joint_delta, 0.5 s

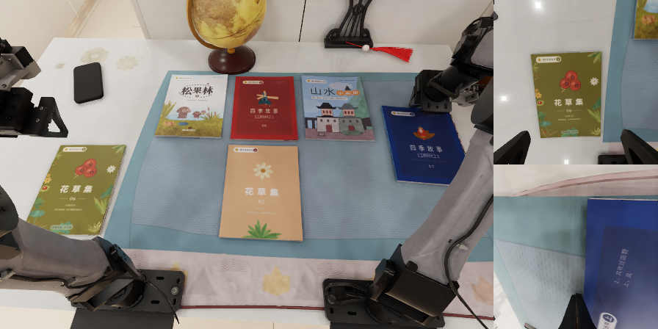R joints -24 128 96 -37 -9 69, 476 -412 11, 38 0 -92, -92 3 -38, 0. L joints 41 84 79 -75 11 40, 233 397 176, 24 -1 -97, 0 -100 1, 92. Camera -45 -5 545, 51 5 -86, 5 -100 -2

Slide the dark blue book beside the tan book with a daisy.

R480438425441527480500 L500500500500500500501
